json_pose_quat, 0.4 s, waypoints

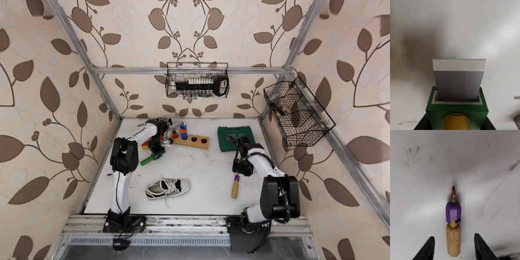R 242 -294 86, 1 -1 -100, -31 -95 1, 46. L 377 204 53, -16 17 -97, -79 -61 2, 44. Camera -123 -57 912, 63 1 -77, 1 -100 -1
{"right": {"position": [0.242, -0.294, 0.086], "rotation": [0.004, 0.988, -0.155, 0.004], "gripper": 0.046}, "left": {"position": [0.377, 0.204, 0.053], "rotation": [0.043, -0.891, 0.437, 0.111], "gripper": 0.044}}

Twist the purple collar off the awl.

{"right": {"position": [0.242, -0.294, 0.083], "rotation": [0.001, 0.988, -0.156, 0.001], "gripper": 0.047}, "left": {"position": [0.380, 0.202, 0.061], "rotation": [0.045, -0.893, 0.438, 0.096], "gripper": 0.000}}
